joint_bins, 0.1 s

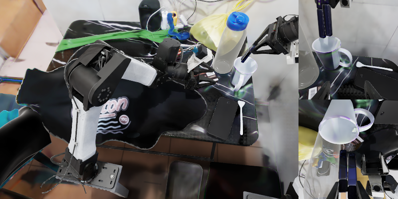R joints 3 126 127 -82 -36 106, 450 -178 201, 10 60 -80, -98 18 1, 27. L joints -28 121 64 33 50 16, 383 -57 112, 15 -95 -27, -99 -16 5, 54. Camera -81 10 727, 47 18 -86, 21 -97 -9

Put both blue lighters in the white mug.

128 132 134 125 130 130 63 127 128 134 113 115 131 174
